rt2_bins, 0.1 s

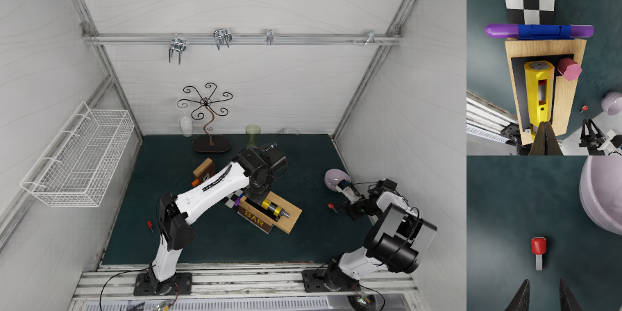R 263 -431 60, 39 21 -90, 52 -85 3, 30. L 241 -51 217, 17 -21 -96, 77 -58 26, 0. Camera -135 66 887, 64 -2 -76, -2 -100 1

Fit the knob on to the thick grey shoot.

0 128 128 128 128 129 128 173 128 128 128 128 128 128 255
